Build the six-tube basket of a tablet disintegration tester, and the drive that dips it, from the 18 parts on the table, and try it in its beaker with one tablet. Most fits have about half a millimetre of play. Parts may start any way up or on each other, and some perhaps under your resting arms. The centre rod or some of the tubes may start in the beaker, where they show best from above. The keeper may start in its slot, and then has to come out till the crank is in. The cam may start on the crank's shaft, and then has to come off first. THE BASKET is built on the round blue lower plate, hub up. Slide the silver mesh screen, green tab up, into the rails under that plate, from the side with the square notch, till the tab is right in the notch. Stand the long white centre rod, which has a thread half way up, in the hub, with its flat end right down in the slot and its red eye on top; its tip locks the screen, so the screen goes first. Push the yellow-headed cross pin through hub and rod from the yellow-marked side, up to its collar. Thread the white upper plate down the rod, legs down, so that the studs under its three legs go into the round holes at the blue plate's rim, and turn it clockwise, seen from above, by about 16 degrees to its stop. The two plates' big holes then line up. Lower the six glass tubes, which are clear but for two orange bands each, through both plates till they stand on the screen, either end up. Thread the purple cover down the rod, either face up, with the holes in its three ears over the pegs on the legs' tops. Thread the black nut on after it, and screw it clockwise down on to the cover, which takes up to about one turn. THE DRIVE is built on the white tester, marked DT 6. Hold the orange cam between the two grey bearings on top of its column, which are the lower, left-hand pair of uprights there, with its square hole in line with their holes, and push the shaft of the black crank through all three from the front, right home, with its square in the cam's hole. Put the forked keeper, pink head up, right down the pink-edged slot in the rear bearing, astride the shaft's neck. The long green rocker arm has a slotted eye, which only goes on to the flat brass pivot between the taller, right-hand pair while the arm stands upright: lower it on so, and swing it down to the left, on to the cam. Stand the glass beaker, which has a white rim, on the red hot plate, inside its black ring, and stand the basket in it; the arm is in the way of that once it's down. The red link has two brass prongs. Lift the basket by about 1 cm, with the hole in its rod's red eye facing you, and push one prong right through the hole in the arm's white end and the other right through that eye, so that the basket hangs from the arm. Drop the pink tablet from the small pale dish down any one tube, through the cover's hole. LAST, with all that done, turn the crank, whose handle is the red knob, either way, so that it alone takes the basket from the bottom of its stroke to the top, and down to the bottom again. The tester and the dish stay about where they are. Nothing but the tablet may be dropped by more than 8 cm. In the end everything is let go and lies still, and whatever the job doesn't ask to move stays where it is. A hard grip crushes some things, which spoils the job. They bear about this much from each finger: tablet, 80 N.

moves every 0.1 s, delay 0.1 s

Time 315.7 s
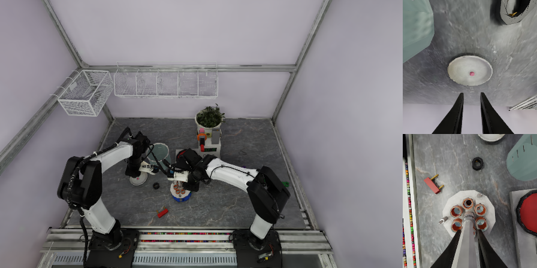C550 R483698336459591502512503599029 L415705356474596502496502400026

R502501501
R502501501
R502501501
hold
R502501501
R502501501
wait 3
R501489500
R501476500
R511473504502508498540
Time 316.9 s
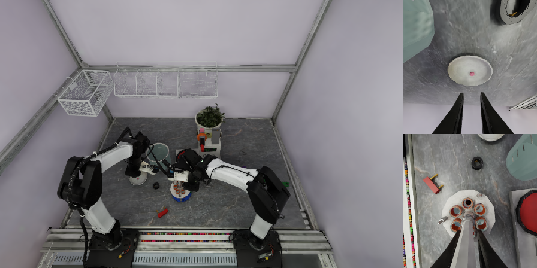C550 R484698336461592502512503599029 L415705356474596502496502400026

R518472510504516498540
R534481517507529497540
R547491523508540496524
R554501525509547496514
R552502529511550498500
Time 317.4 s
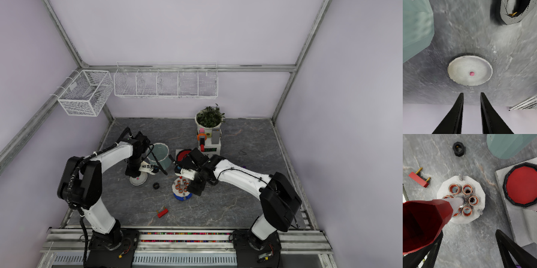C550 R498696339472594517542496591091 L415705356474596502496502400026

R550500532514551501500
R549497534517552504500
R549496535519552506500
R548495535521552507500
R548495536523551509500
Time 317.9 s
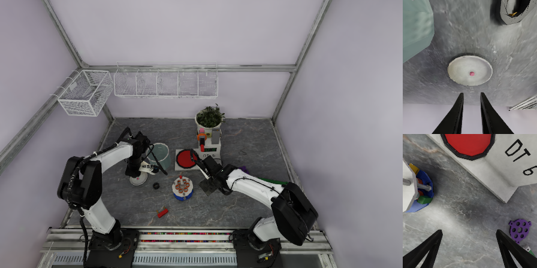C550 R517701344492592539581484556091 L415705356474596502496502400026

R548494536525551509500
R549493536527550510500
R549491536529549511500
R549492535531548511500
R549493534532546511500
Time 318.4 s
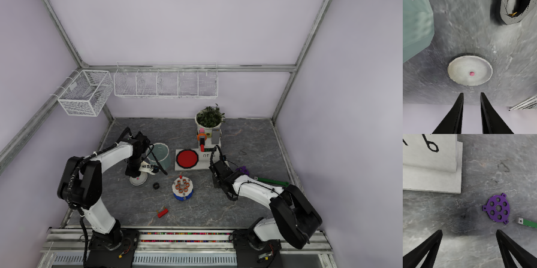C550 R539707352521580557598481490091 L415705356474596502496502400026

R542493532531541510500
R538491529530536509500
R528488525527528508500
R522487522523523506500
R512486517518515505500
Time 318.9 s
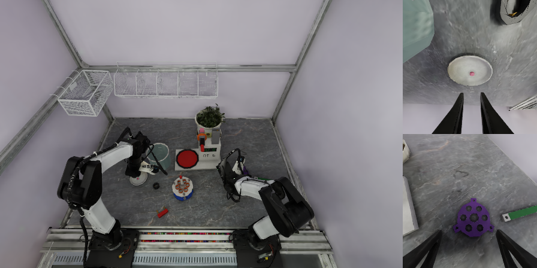C550 R553710359541566563586494449091 L415705356474596503496502400026

R506487513513510503500
R503487509510506503500
R503489507508505502500
R502490506506504501500
R503491505506504501500
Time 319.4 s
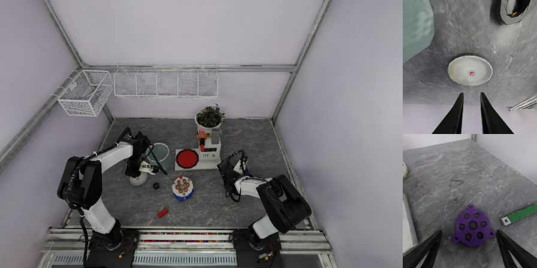C550 R554709361543563565583500444091 L415705356474596503496502400026

R502492505505503500500
R501493504504502501500
R500495503
R499497502
R499497502
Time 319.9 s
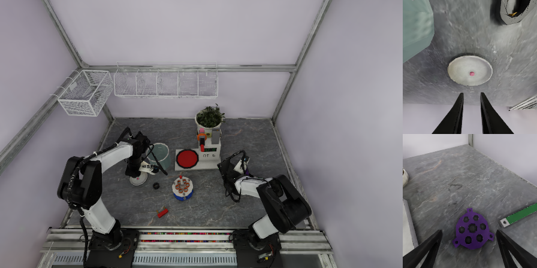C550 R555708362545560566581503442091 L415705356474596503496502400026

R499497502
R499497502
R498497502
R498498502
R498498501
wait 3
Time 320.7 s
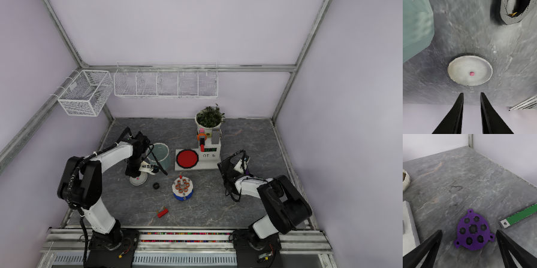C550 R555707362545560567581504442091 L415705356474596503496502400026

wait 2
R501504500499498499500
R502507500499496499500
R503509500499494499500
R504513499499493500500
R504515498498492500500
R502513500499491500500
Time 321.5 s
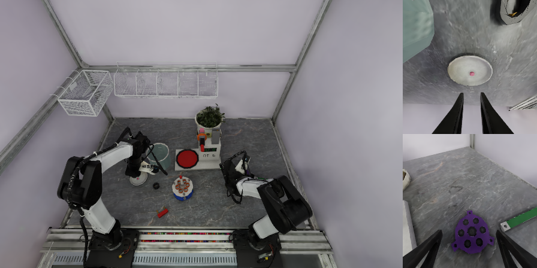C550 R557708362543559568583503445091 L415705356474596503496502400026

R500511501499492500500
R499511501499493501500
R499513501499493501500
R500516500498493500500
R501519498498493500500
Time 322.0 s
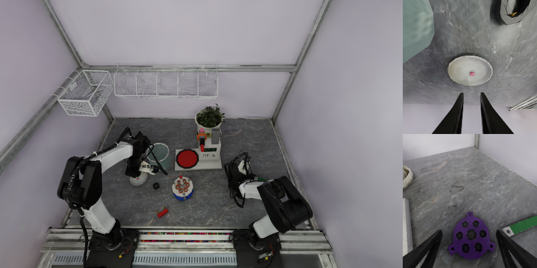C550 R558710364539558571586504450091 L415705356474596503496502400026

R500516498498494500500
R499514499498495500500
R498514500499496500500
R499516499498497500500
R500517498498498500500
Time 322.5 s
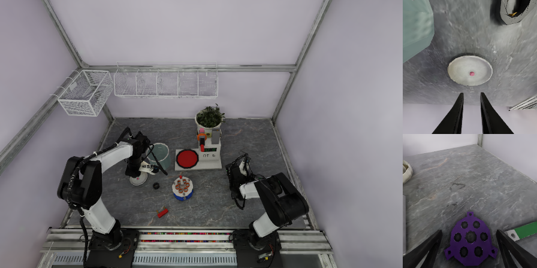C550 R558713364537558573588504453091 L415705356474596503496502400026

R501516498
R501516497
R501514496498498500500
R500512496498498500500
R500510496498498500500
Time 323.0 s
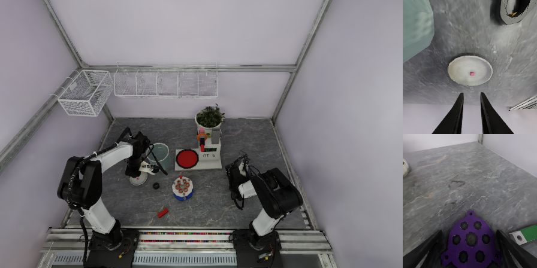C550 R558716365537558573588504452091 L415705356474596503496502400026

R501510495498498500500
R501510495497498500500
R501510494497498500500
R500509495497498500500
R500505497
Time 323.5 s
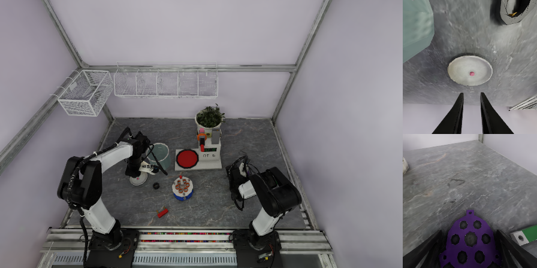C550 R558718364536559572588503453091 L415705356474596503496502400026

R500502499
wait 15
R500500500
hold
hold
hold
R500500500500500500460
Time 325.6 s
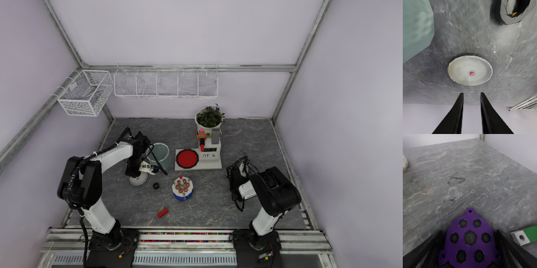C550 R558718364535559573589503454091 L415705356474596503496502400026

R500500500500500500460
R499500500500500500460
R499500500500500500460
R499500500500500500460
hold
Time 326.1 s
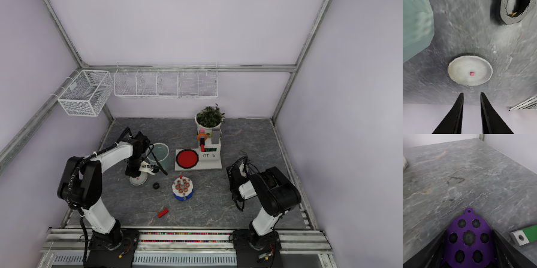C550 R559718364536559572589503454075 L415705356474596503496502400026

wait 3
R497488499500499500490
R494477498500497500490
R475465492501487500490
R456457490503478500490
R441455485502471499490
R439458479500468497490
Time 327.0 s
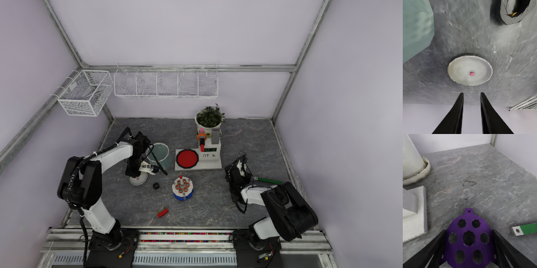C550 R550708361522559577594506468075 L415705356474596503496502400026

R438458478499466496490
R437454480500465497490
R435452480501465497490
R434452479502464497490
R432453478502463498490
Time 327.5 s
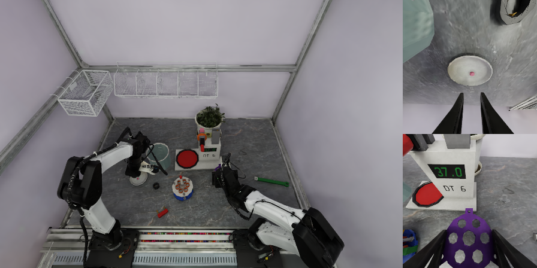C550 R522691351483561577598506518075 L415705356474596503496502400026

R432452477503463499490
R430450477504462500490
R428450476505461501490
R428455476504461501490
R428458475505461501490
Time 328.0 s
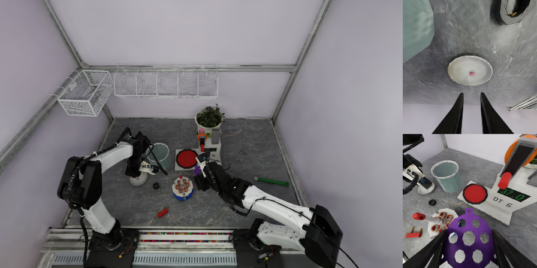C550 R496676342450563559579506561075 L415705356474596503496502400026

R435467477505465502490
R442475480505468503490
R462490487505478504490
R476499494506487504490
R485494498507493505490
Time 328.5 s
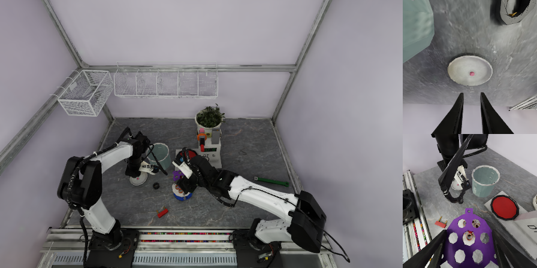C550 R479674336435565538555507583075 L415705356474596503496502400026

R488491501507495506490
R491491502506497505490
R491491502506497504490
R492491503506498504490
R493491503505498504490
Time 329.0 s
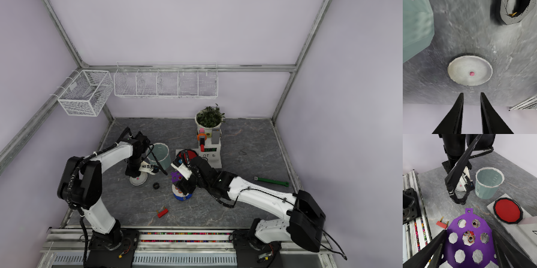C550 R478674335433563538553506584075 L415705356474596503496502400026

R493491503505498504490
R494491502504499503490
R496493502503499502490
R498496501
R499498502
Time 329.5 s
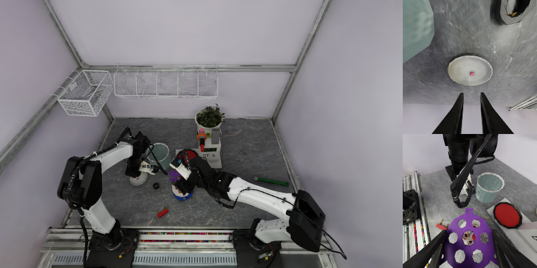C550 R477672336430560539551504586075 L415705356474596503496502400026

R500498502
hold
R501498501
hold
R501498501
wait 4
R502498503500497500490
R503498505500492500490
R504498506500488500490
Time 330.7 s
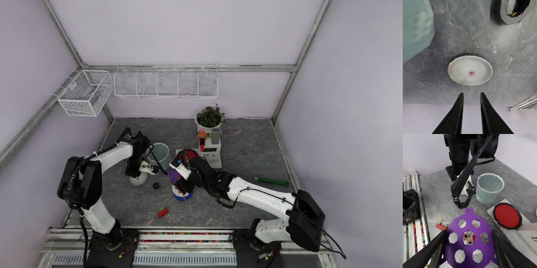C550 R477672337429560538550504587075 L415705356474596503496502400026

R503500504500485499490
R500505499499484498490
R499509496499483498490
R499508494499487499490
R499505494499491499490
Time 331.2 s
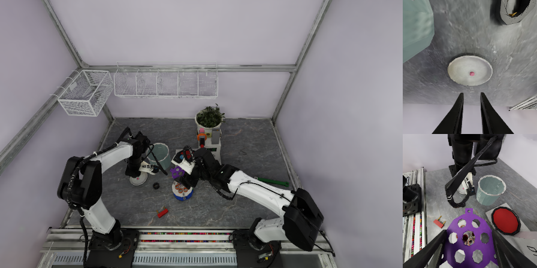C550 R479673340426561528537503593075 L415705356474596503496502400026

R498502494499494500490
R498502495499496500490
R499502497
R499502497
R500502498
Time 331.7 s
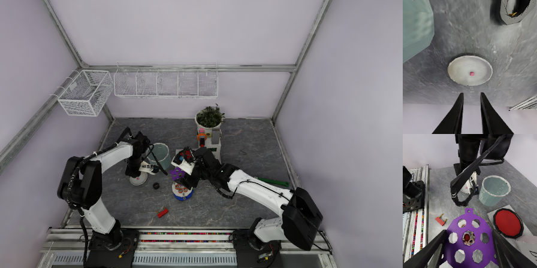C550 R478673339424561525533502594075 L415705356474596503496502400026

hold
hold
hold
hold
hold
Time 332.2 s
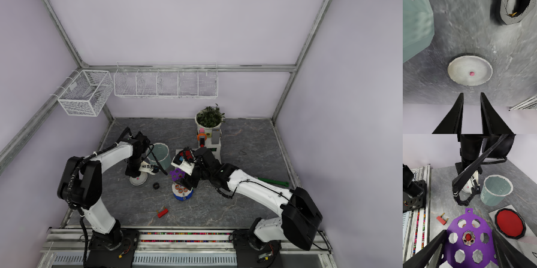C550 R478673338424561523532503595075 L415705356474596503496502400026

R499501498
R498502495499499500490
R498502495
R499503496
R499504497
R499506497
R499508497
R499511497
R499513497
R500514496
R500516496
R500515497
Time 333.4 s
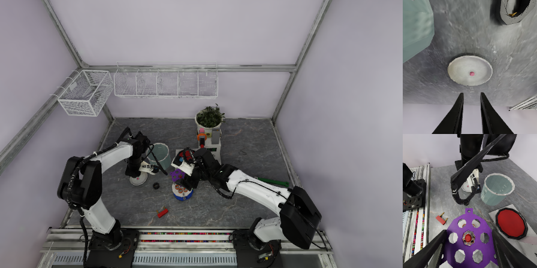C550 R478676338424561523532504595075 L415705356474596503496502400026

R499514497
R499514497
R499514497
R500514497
R500514497
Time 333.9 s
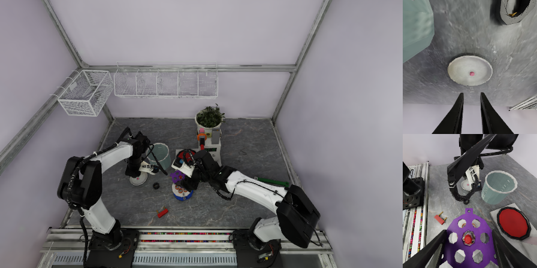C550 R478679338425561523532504595075 L415705356474596503496502400026

R500514496
R499513496
R499514496
R499514497
R500514496
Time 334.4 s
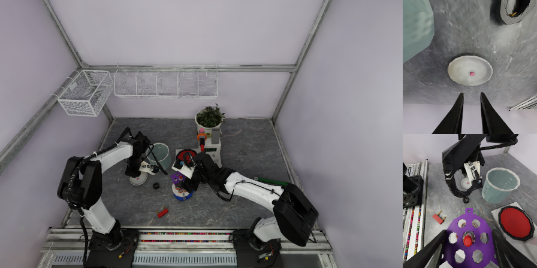C550 R478682339424561523532503595075 L415705356474596503496502400026

R500514496
R500514496
R500514497
R500514496
R500514496
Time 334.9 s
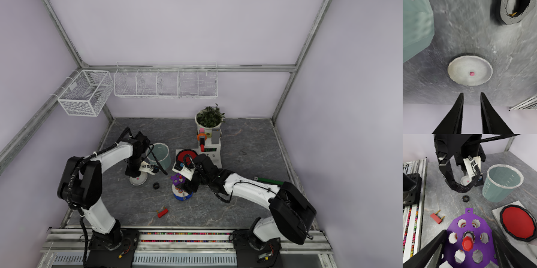C550 R478686339425561523532503595075 L415705356474596503496502400026

R500513496
R500514496
R500514496
R501514496
R500514496
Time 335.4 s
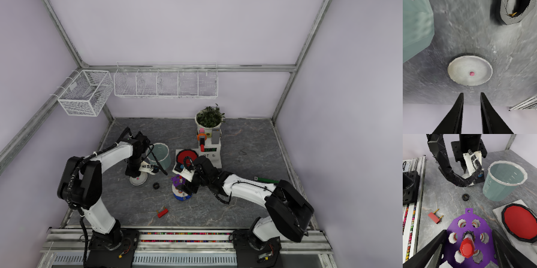C550 R478689339425561523532503595075 L415705356474596503496502400026

R500514496
R500513496
R501510496
R501507496
R501506496
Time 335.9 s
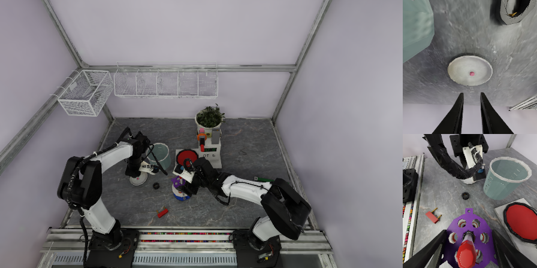C550 R477692339424561523531503595075 L415705356474596503496502400026

R501507495
R502507495
R501506495
R500503497
R499500498
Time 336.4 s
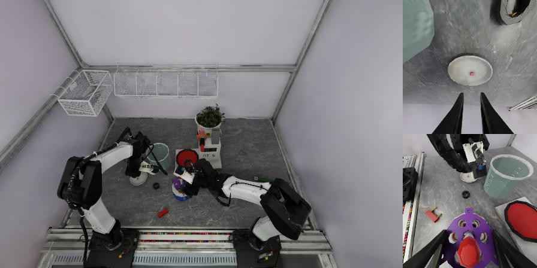C550 R478693338424561523532504595075 L415705356474596503496502400026

hold
hold
hold
R499502499
R498503498
R499504499
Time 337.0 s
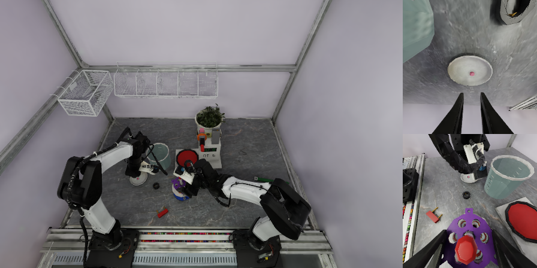C550 R478693338424561523532504595075 L415705356474596503496502400026

R499506499
R499507498
R499507499
R500509498
R500510498
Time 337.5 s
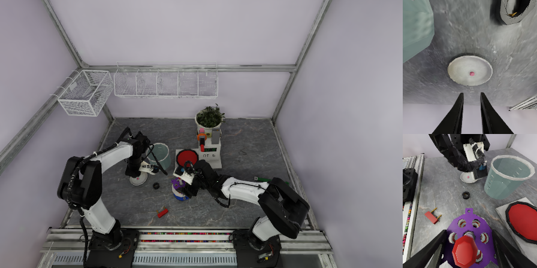C550 R477694338423560524532503595075 L415705356474596503496502400026

R501512497
R502514497
R503515497498500497490
R503517497498500497490
R500500500500500500490
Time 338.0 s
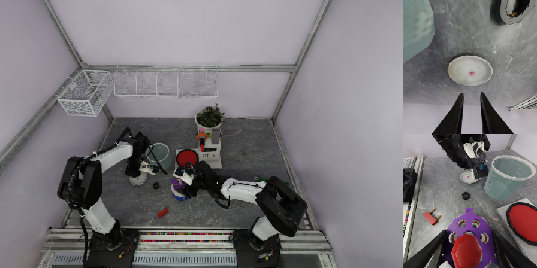C550 R477696338423559524532503595075 L415705356474596503496502400026

R500500500
R500497500
R500497500
R499497500
R500499500
R500501500
R500502500
R500504500
R500504500
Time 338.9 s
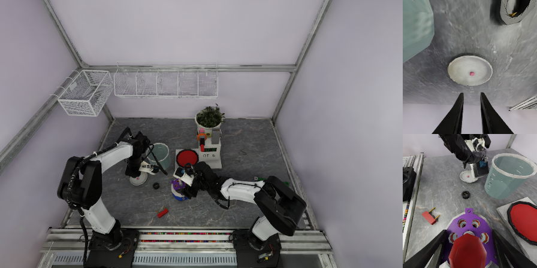C550 R477697338423559524532503595075 L415705356474596503496502400026

R500504500
R501504500
R501504500
R501504499
R501505499
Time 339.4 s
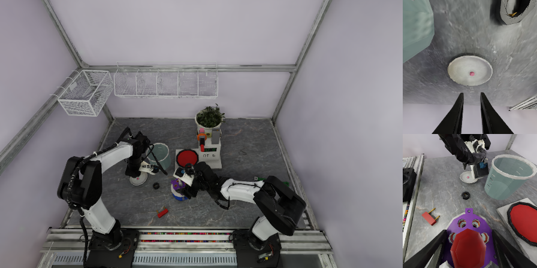C550 R476697338422558524532503595075 L415705356474596503496502400026

R502504499
R502504499
R502504499
R502504499
R502504499
R502504499
R502504499
R502504499
R502504499
R502504499
R502504499
R502504499
R502504499
R502504499
R502504499499500499514
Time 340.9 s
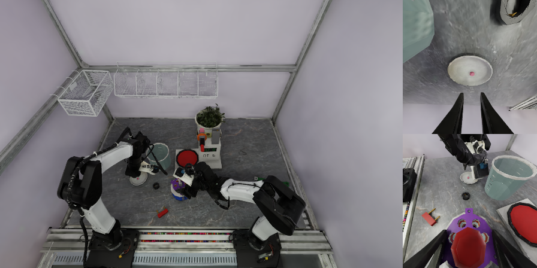C550 R476697338422557524531503595075 L415705356474596503496502400026

R502504499499500499510
R502504499499500499509
hold
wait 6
L500510500
L500520500
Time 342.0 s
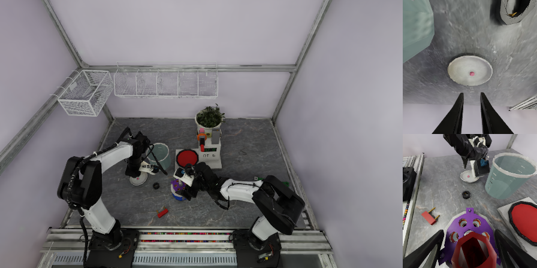C550 R477698338422558524531503595085 L415705356474596503496502400026

L499528499
L499532499
L500524501
L501515502
L501508503
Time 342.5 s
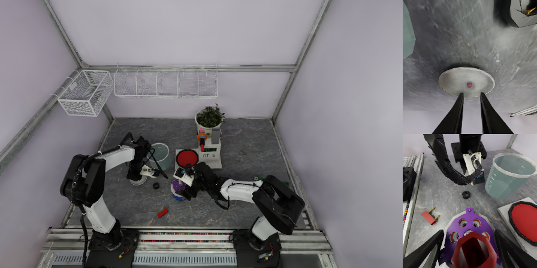C550 R477698338422558524531503595085 L415713355474596503496502400026

L500506501
L499506499
L499506498
L500506498
L500505498
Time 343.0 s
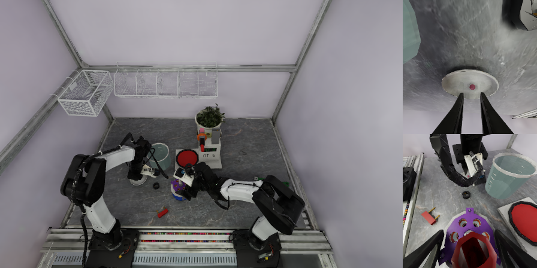C550 R477698338422558524531503595085 L415714355474597503496502400026

L500502499
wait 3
L499503500
L499506499
L499509499
L499510499500500499500
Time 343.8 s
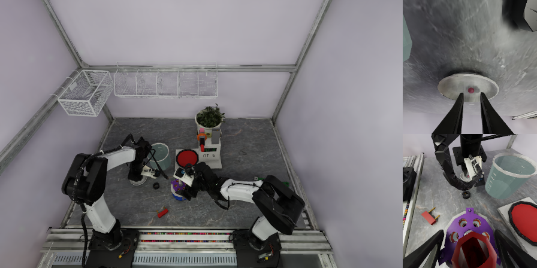C550 R477698338422558524531503595085 L415715355474596503496502400026

L499506501
L499503502
L499501502
hold
hold
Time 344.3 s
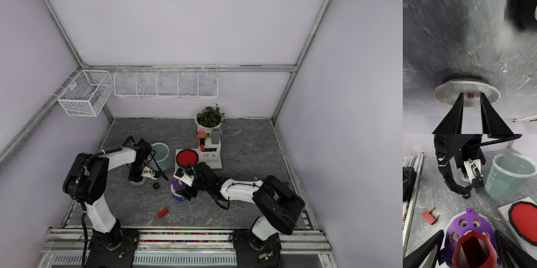C550 R477698338422558524531503595085 L415717355474597503496502400026

hold
hold
L499500500500499500481
L500500500500499500481
L500500500500500500491
hold
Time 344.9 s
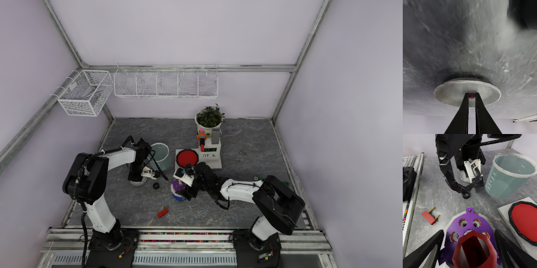C550 R477698338422558524531503595085 L414717355474597503496502400009

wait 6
R500489500 L500487499
R500479500 L500474498
R504467500 L512464496500498500500
R506458502 L526455496502497499500
R517453501503501504500 L549455492505486496500
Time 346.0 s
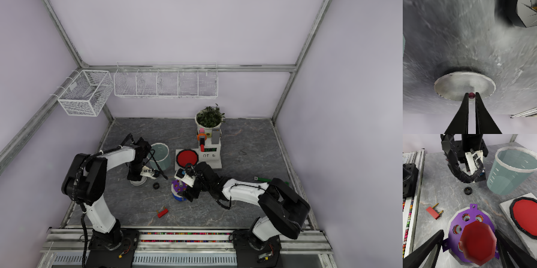C550 R480697335425563521531505595085 L415713354474597501496500400009

R527451500505501506500 L567460483506475493500
R541456508507504504460 L568466480507461491500
R551466512507506499460 L561469480507451489500
R559476520505508494477 L550473484506444489500
R564481524504509491500 L543475486505440489500
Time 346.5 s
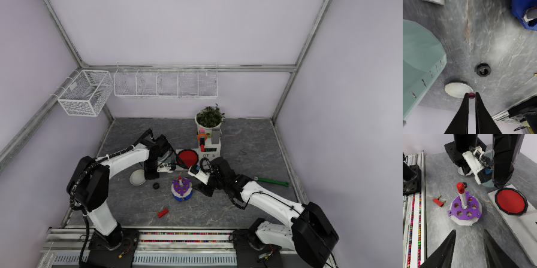C550 R500686335430567527539505592045 L442701350483599503532508406009

R566480528503509490500 L540478488503440489500
R565474530504508492500 L539481488501440490500
R563471529505506494500 L537483489498440490500
R562473528504505495500 L535484491497440491500
R553477525504503496500 L532486491494441492500
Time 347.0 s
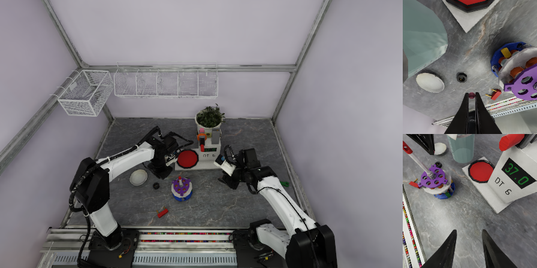C550 R531684344447578534558504581044 L455695346496600497586502450009

R546479524504501498500 L531486491493442493500
R533480520506499499500 L530486492490442495500
R525480520507499500500 L530486492489442496500
R512481518509498500500 L528486492487443497500
R505482517510498500500 L526487491485444498500
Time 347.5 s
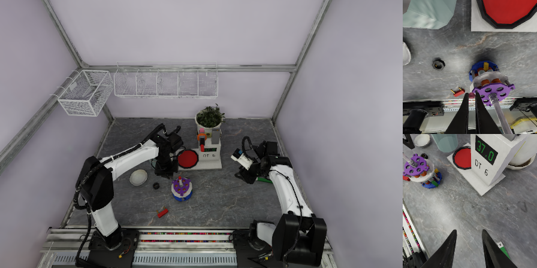C550 R546683346450581531562508578044 L466692344508599488598493516009

R501482517510498500500 L523488491485449500500
R501482519510499500500 L521491492485454501500
R502481519511499500500 L515501493489467501500
R502481520511499500500 L510511494492478501500
R502484518510500500500 L507510496496488501500
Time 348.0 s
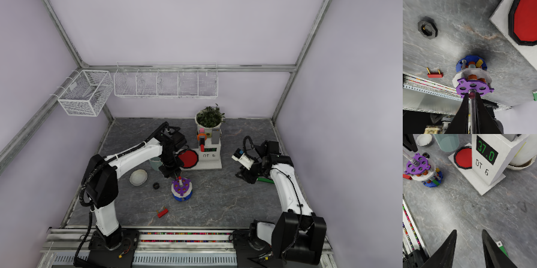C550 R546681347450580532561506579044 L472692342517597480579499562009

R501490513507500500500 L505507497498493501500
R501496508504500500500 L505502499500496501500
R501498504 L504500498
R501499502 L503500498
L502500497
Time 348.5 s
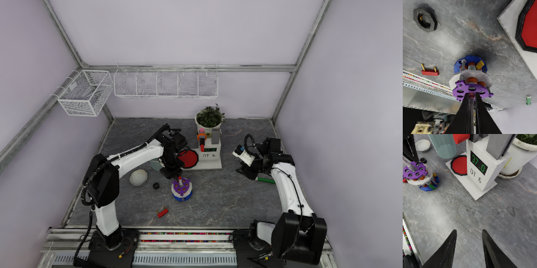C550 R547678351450578537560501580044 L473694342517596479575501566009

L501500498
hold
hold
hold
hold
